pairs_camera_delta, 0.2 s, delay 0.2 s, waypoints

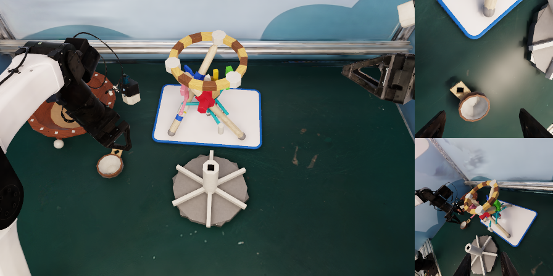R 244 -112 502, -74 -29 60, 66 -20 72, 31. L -215 -2 709, 29 53 80, 71 43 -55, 88. Camera 703, 1 -54 -84

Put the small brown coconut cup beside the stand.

R: position x=+1 y=+0 z=+1 rotation rx=+0.1 ry=-0.1 rz=+0.1 grip=+1 | L: position x=-23 y=+15 z=-6 rotation rx=+0.6 ry=-12.3 rz=+4.4 grip=+1
